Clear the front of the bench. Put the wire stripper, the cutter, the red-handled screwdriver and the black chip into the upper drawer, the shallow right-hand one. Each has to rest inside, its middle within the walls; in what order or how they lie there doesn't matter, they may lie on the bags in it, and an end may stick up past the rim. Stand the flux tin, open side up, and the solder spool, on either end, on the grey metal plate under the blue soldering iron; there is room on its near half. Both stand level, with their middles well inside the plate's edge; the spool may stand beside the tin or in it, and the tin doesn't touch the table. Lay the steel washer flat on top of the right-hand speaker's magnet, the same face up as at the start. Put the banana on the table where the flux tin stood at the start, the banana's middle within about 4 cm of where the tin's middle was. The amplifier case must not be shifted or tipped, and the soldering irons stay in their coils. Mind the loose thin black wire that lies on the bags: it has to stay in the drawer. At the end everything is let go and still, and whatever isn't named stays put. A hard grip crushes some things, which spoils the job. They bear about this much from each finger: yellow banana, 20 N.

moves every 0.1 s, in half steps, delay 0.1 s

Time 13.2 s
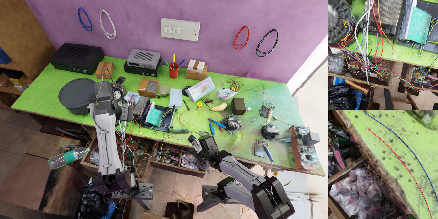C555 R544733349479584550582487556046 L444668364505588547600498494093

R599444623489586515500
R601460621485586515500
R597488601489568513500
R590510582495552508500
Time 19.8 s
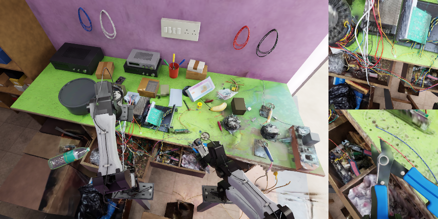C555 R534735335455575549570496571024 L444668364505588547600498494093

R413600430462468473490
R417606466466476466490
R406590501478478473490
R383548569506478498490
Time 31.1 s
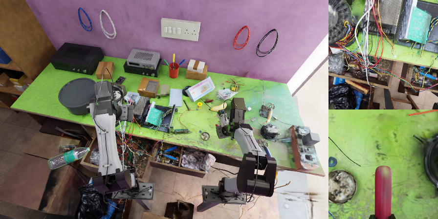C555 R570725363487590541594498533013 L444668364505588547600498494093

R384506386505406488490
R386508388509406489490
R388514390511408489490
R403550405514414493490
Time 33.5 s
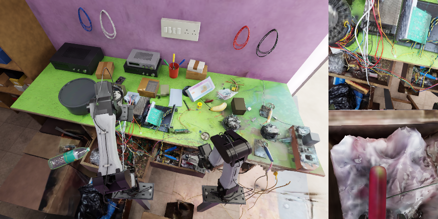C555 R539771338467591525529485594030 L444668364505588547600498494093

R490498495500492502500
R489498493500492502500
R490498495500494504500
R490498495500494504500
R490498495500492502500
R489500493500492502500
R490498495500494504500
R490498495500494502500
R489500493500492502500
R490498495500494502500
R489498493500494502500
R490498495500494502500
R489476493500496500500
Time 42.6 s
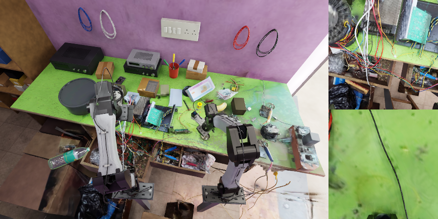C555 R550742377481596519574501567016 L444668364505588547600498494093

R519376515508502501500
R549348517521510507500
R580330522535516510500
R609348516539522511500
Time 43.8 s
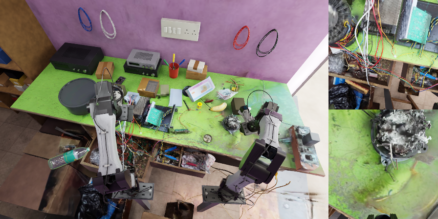C555 R607711363489594533597503524016 L444668364505588547600498494093

R641432508530516502500
R639448508526514504500
R639452514526512504500
R622454519526508502500
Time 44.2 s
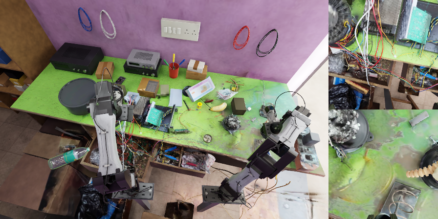C555 R632709360490592538599507509016 L444668364505588547600498494093

R606458521524506500500
R572454521524502496500
R552452522522500494500
R526450522520496495500
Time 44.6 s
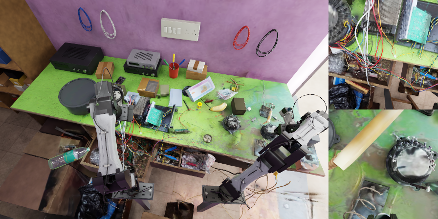C555 R646711360490591541599510504016 L444668364505588547600498494093

R516450523520496493500
R507450520520496493500
R507452520518496493500
R505452518518496495500
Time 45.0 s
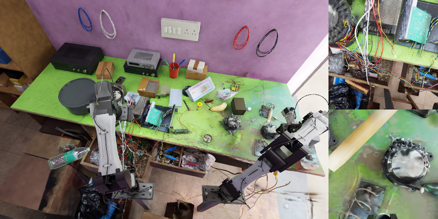C555 R647711360489590542599510504016 L444668364505588547600498494093

R507452518518496493500
R505458516516496493500
R501468508510498495500
R500474504506498498500
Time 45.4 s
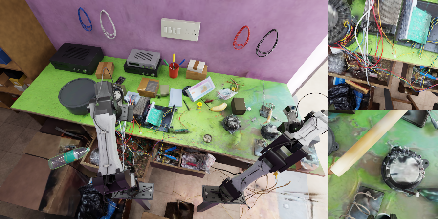C555 R647708362489588547599509506016 L444668364505588547600498494093

R500480502
R500486500
R500492498
R498494498
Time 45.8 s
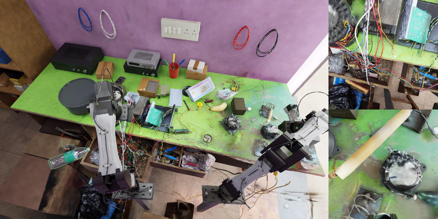C555 R648706363490587548599508507016 L444668364505588547600498494093

R500494498
R500496498
hold
hold
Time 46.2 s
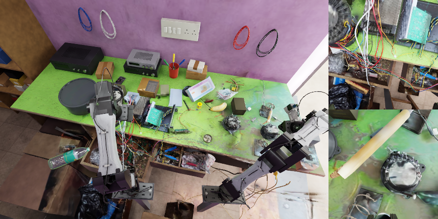C555 R648705363490587548600507507016 L444668364505588547600498494093

hold
R507514512500498500500
R514526525502496500500
R523552546502492502500
R533584568504488506500
R525610562501490510500
R508618554499490512500
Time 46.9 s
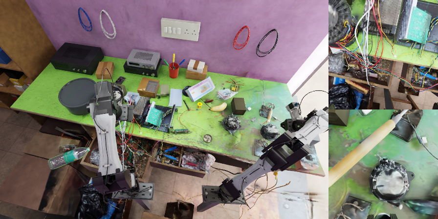C555 R654711369491586551599505509016 L444668364505588547600498494093

R497602536499492510500
R488596523497494512500
R481594513495494514500
R481590511493494515500
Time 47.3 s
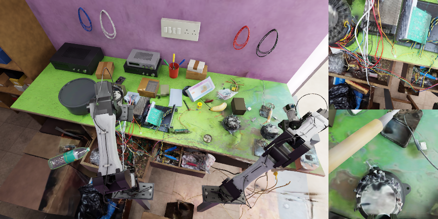C555 R657719373492585553599503510016 L444668364505588547600498494093

R481582511493496513500
R481576511495496512500
R479568510493496513500
R476562508493496513500
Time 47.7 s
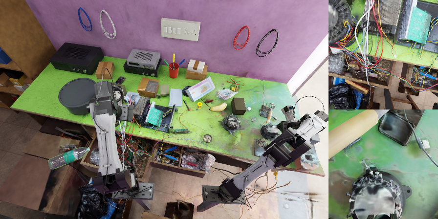C555 R658722373491585553599503511016 L444668364505588547600498494093

R476558508493496513500
R476556508493496513500
R476556508493496513500
R476556508495496512500
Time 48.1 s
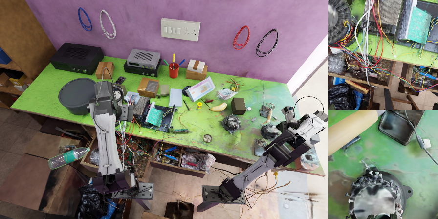C555 R657724374490585552599504511016 L444668364505588547600498494093

R478548506495496510500
R486528503496498506500
R496506502
hold
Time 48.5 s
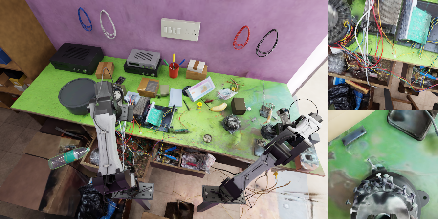C555 R654730374486586550599509513016 L444668364505588547600498494093

hold
hold
R502498500502500500515
R502498500500500500515
R500498500500500500509
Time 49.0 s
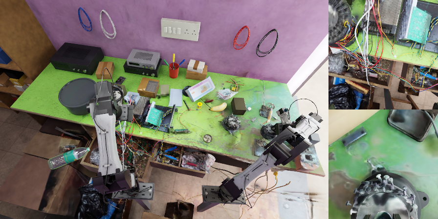C555 R655730374486585550599509513030 L444668364505588547600498494093

hold
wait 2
R508476503
R515454507
R520402505504508496500
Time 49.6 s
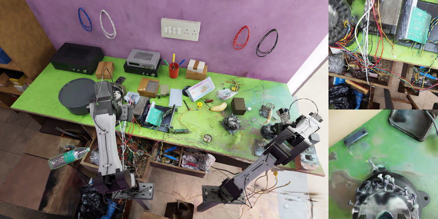C555 R654728374484586549599511513031 L444668364505588547600498494093

R520364497507512491500
R500340494511528487500
R486318497515540483500
R433344511513564483500
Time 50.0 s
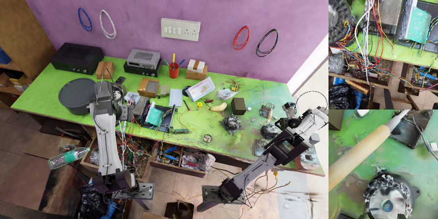C555 R654710374490585552599509504031 L444668364505588547600498494093

R388392532511582483500
R355464542506598496500
R364508540502610504500
R416564534498614506500
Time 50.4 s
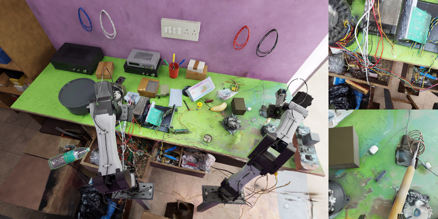C555 R629698386516580558596499474031 L444668364505588547600498494093

R463598537498614502500
R510622529498604498500
R532644526496590496500
R556636500496566496500
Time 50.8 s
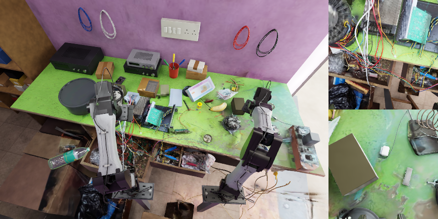C555 R620717396537581546577501436031 L444668364505588547600498494093

R569610487498544494500
R565564479499528492500
R555538480499520492500
R541518479498514494500
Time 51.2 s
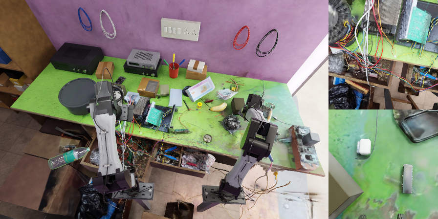C555 R625732396543581540567501426031 L444668364505588547600498494093

R531508484498512494500
R527504484498510494500
R525502484498510494500
R525502484498510494500
R525502486498510494500
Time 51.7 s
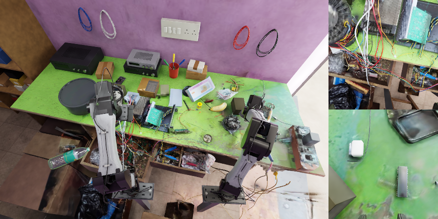C555 R626733396544581539567501425031 L444668364505588547600498494093

R521502486498510494500
R513502491498506496500
R506502496
hold
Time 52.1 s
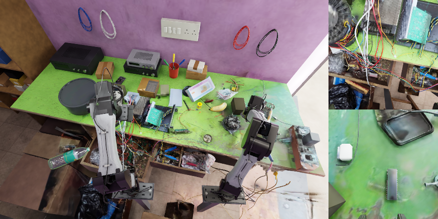C555 R629733394547580537564498423031 L444668364505588547600498494093

hold
hold
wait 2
R508510503
R517520509
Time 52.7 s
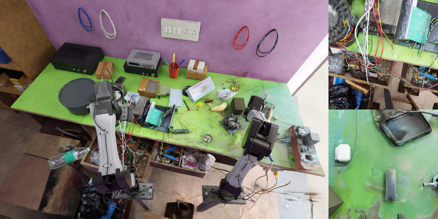C555 R629733394547580537563498423031 L444668364505588547600498494093

R525530510500502502500
R527530516
R526516522
R522502528506496498500
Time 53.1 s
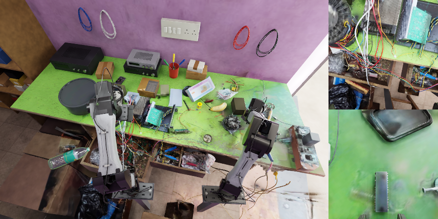C555 R633742393547582533561496421031 L444668364505588547600498494093

R518494531508496497500
R516496531506494498500
R516500527504494500500
R514506523504494500500
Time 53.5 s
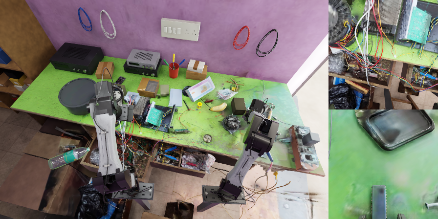C555 R636743396549580534560498420031 L444668364505588547600498494093

R509504517502494502500
R501504514500494502500
R499504512498494502500
R497504510498494502500
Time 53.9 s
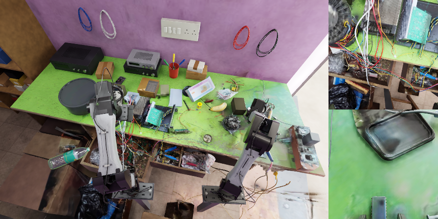C555 R638743397549579536560499420031 L444668364505588547600498494093

R497504510498494502500
R497504508498494502500
R496504506498494502500
R496504504
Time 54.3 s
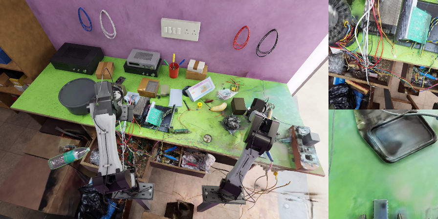C555 R638743397549579536561498421031 L444668364505588547600498494093

R496504502
R496504502
R496504500
R496504500
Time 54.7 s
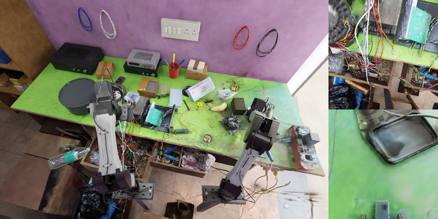C555 R638743398548580536562498421031 L444668364505588547600498494093

R496504500
R496504500
R496504500
R498504500
R498504500
R498504500
R498504500
R498504500500500502476
R498504500500500502476
R502504494498502498491
R503502492498502498493
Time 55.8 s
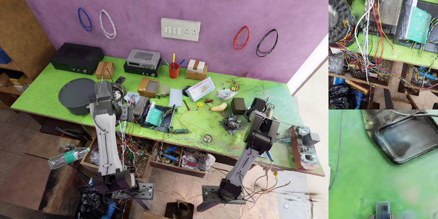C555 R637743399547580538563500422015 L444668364505588547600498494093

R501502492498502498493
R502502494498502498493
R502502494
R502502494
R502502494
R502502494
R502504494
R502502494
R502502494
R502502494
R500502494
R500502496
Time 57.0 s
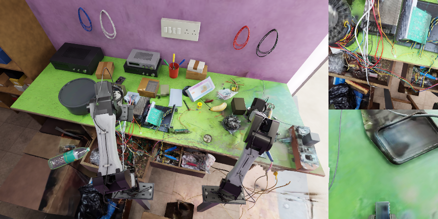C555 R637743399547580537563499422015 L444668364505588547600498494093

R500504496
R500502496
R500502496
R490486497
R478468500
R462442501
R446418506502498502490
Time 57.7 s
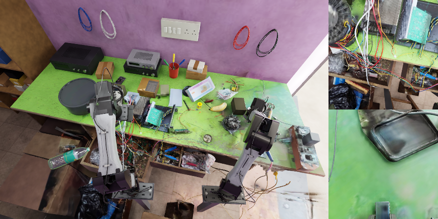C555 R636743396548581532561495421015 L444668364505588547600498494093

R427390513508494501490
R415364522516492501490
R409348521522480500490
R405342511524472500490
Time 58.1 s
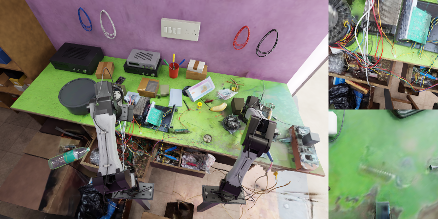C555 R622736391543586526565490425015 L444668364505588547600498494093

R389368484520448503490
R371396467514426505490
R360420452509408507490
R356432448507398508490
